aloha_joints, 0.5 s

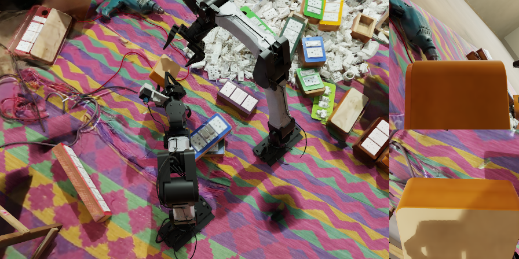R joints 1 119 117 -75 -45 64, 434 -100 212, 14 71 -68, -80 -32 -50, 94. L joints -36 100 39 59 -12 -50, 408 -18 180, 92 -40 -4, -23 -61 76, 42. Camera -26 212 1073, 24 -20 -95, -65 -76 0
[-0.626, 1.748, 0.676, 1.025, -0.217, -0.877, 0.45, 0.019, 2.078, 2.046, -1.317, -0.792, 1.113, 0.99]

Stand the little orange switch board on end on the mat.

[-0.605, 1.588, 0.731, 0.537, -0.393, -0.972, 0.00, -0.079, 2.047, 2.159, -1.517, -0.744, 0.887, 1.00]
